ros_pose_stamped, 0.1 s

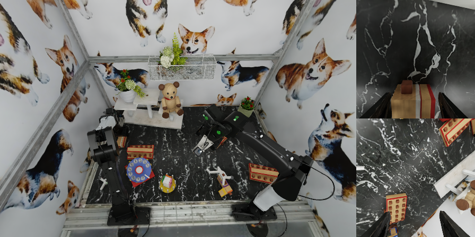R 267 -56 253, 26 33 -91, 58 70 42, 68. L 477 434 24, 25 -2 -97, -1 -100 2, 64. Camera -130 71 884, 65 -2 -76, -3 -100 0
right_pose: {position: {x: 0.2667, y: -0.0560, z: 0.2529}, orientation: {x: 0.332, y: 0.919, z: 0.202, w: 0.067}}
right_gripper: {position: 0.0679}
left_pose: {position: {x: 0.4770, y: 0.4340, z: 0.0245}, orientation: {x: 0.992, y: -0.004, z: 0.128, w: 0.009}}
left_gripper: {position: 0.0636}

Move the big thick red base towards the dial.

right_pose: {position: {x: 0.2907, y: -0.0631, z: 0.2482}, orientation: {x: 0.436, y: 0.878, z: 0.190, w: 0.053}}
right_gripper: {position: 0.0885}
left_pose: {position: {x: 0.4723, y: 0.4354, z: 0.0454}, orientation: {x: 0.992, y: -0.003, z: 0.128, w: 0.007}}
left_gripper: {position: 0.0642}
